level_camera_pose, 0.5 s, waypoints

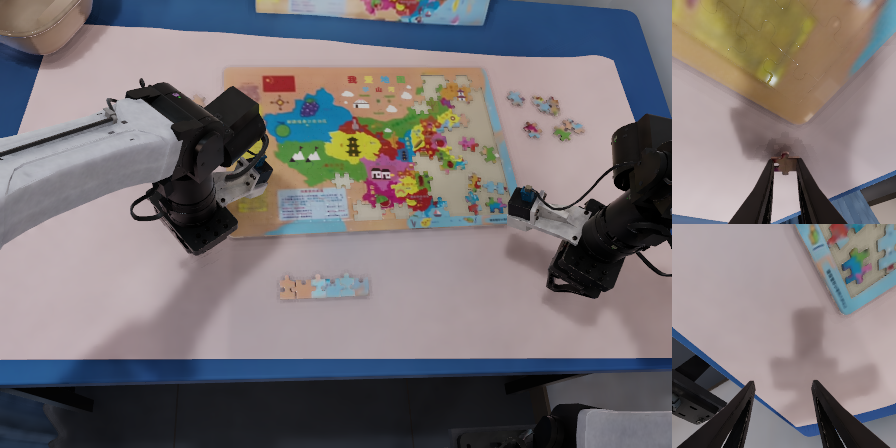R 385 629 241, 0 100 0, 53 0 85, 60. L -104 676 274, -3 100 -6, 67 -2 -75, 24. Camera 700, 11 90 41, 99 -12 0
R596657310500600500553500585060 L474669319497600494567498425024

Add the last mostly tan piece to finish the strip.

L489668305500600499514499401019
